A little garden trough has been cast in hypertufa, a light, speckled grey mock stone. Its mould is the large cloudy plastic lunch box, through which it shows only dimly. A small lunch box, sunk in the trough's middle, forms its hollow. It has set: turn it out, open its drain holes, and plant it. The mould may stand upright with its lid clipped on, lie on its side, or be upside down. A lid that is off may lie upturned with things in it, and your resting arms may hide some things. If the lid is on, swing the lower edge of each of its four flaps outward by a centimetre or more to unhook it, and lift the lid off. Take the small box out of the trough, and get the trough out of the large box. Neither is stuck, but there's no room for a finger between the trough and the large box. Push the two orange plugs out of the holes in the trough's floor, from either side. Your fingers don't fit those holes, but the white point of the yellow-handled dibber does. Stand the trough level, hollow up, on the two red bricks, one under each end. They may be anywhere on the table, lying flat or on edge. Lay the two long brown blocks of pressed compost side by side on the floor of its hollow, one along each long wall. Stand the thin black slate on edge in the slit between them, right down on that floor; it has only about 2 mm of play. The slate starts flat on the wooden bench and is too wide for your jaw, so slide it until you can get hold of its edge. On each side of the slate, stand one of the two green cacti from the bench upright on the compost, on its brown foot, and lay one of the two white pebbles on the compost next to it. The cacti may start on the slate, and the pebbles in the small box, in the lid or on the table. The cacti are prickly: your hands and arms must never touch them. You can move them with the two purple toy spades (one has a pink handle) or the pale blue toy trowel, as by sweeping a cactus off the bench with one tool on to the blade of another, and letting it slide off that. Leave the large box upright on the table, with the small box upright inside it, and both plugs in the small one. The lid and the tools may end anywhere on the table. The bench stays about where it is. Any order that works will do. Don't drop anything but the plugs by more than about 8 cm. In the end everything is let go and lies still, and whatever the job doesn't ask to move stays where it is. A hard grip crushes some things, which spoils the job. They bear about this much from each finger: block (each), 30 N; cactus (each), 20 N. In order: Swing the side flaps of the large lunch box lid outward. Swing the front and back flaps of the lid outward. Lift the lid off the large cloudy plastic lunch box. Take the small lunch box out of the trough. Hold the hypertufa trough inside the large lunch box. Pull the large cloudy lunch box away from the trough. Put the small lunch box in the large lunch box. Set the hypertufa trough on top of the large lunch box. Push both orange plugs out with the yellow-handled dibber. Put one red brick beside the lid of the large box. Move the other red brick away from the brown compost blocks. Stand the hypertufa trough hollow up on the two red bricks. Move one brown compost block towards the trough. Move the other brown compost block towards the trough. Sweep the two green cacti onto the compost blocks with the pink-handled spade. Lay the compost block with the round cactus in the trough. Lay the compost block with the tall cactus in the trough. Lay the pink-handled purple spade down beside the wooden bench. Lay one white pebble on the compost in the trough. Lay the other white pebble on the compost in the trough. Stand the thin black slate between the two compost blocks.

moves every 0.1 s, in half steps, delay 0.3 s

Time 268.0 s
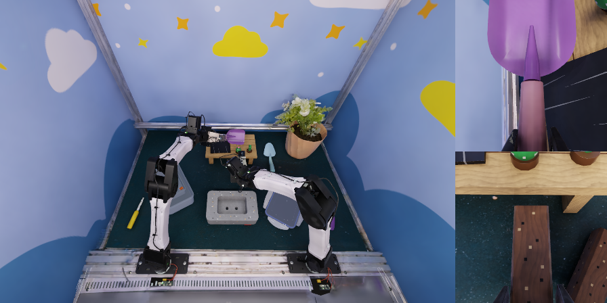C551 R523701378501574567600498501035 L493684426559555559495575434023

R499500504 L501510499
R499498510 L503518497501500499490
R498500511 L503524497
R500504511 L500530494
R505512513 L501528493
R507518513 L501526493
R510524510494502495500 L503518494
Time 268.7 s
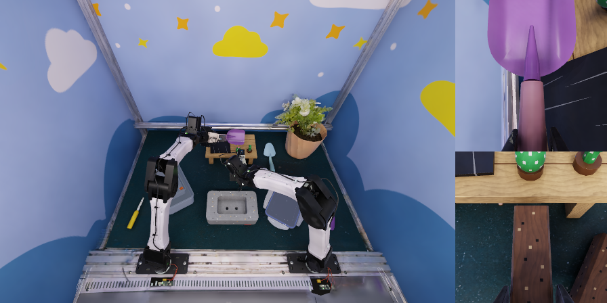C551 R522698379499573568600500502035 L493686425559555559495576435023

R510528504494500495500 L504516493
R511530500493500493500 L503516491
R510528498493500493500 L504516490
R510528498496500493500 L503510491
R510528498496500493500 L503500494
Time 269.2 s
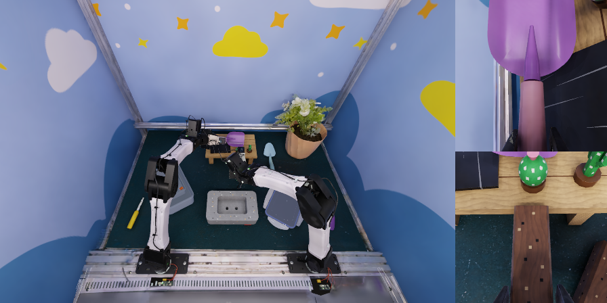C551 R521697381498573569600501501035 L493690425559555559495575434023

R508526500496500493500 L503500494
R508520500496502496500 L503500494
R507512498 L504500493
R504504498 L501500493
L501498493
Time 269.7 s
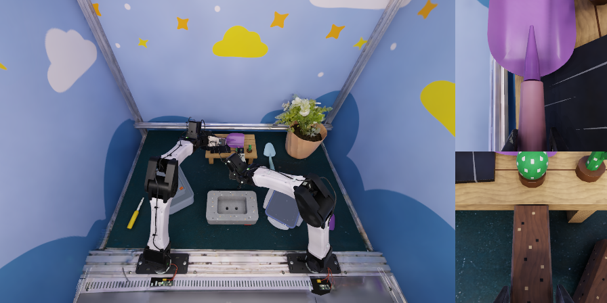C551 R522700381500574567600499501035 L493691425559555559496576435023

L501498493
L501500496
L501498496
hold
hold
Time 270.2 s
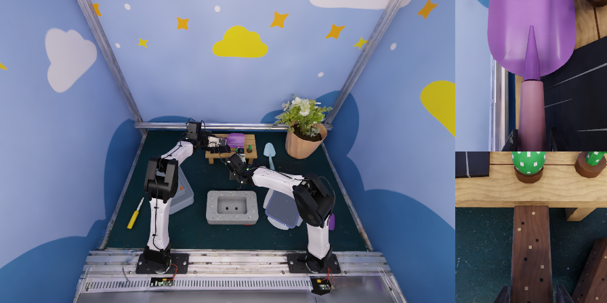C551 R522700381500574567600498501035 L493691424560554559496576435023

hold
hold
hold
hold
hold
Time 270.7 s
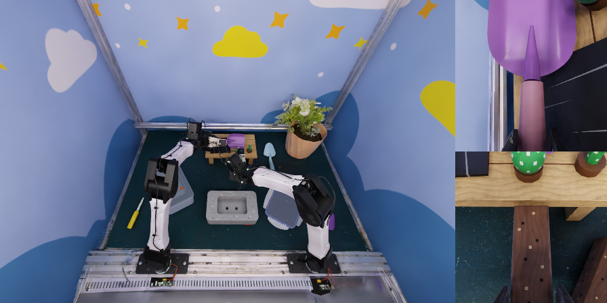C551 R522701381500575567600498501035 L493691423559555559496575434023

L498500493
L498500482
L498502473
L501502473
L503502476
L503504476
L503504476
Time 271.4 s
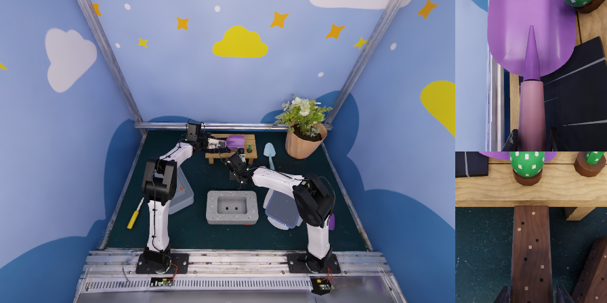C551 R522701381501575567600498501035 L492691419559555559495575434023

L502504474
L502506474
L503504476
L503504476
L503504476
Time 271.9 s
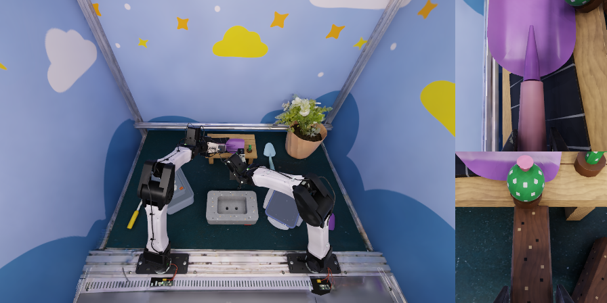C551 R522701381501575567600498501035 L492691413559555559495575434023

L505504474
L505504474
L505502486
L504496498
L504494507506502497490
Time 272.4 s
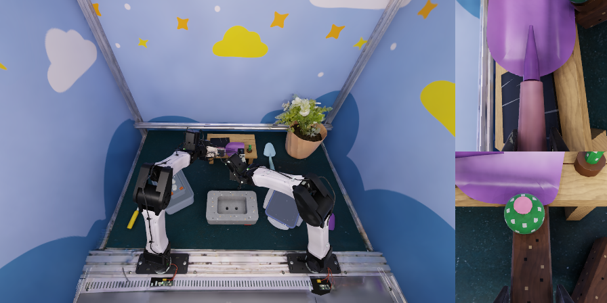C551 R522701381501575567600498501035 L492692406559556558495574433024

L504494507
L505492518
L504490531
L504478542
L504468551
L503466549
